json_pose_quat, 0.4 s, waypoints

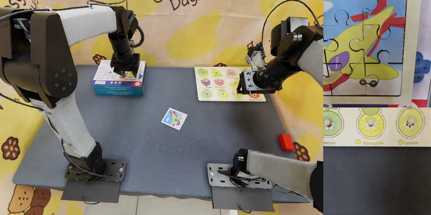R 252 -267 158, 33 2 -94, 6 -100 0, 46. L 356 162 113, 11 1 -99, 0 -100 -1, 45. Camera -88 3 558, 54 4 -84, 5 -100 -1
{"right": {"position": [0.252, -0.267, 0.158], "rotation": [0.004, -0.985, -0.029, -0.169], "gripper": 0.046}, "left": {"position": [0.356, 0.162, 0.113], "rotation": [0.007, -0.999, -0.001, -0.053], "gripper": 0.045}}

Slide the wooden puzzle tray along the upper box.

{"left": {"position": [0.361, 0.159, 0.122], "rotation": [0.006, -0.998, 0.000, -0.061], "gripper": 0.046}}
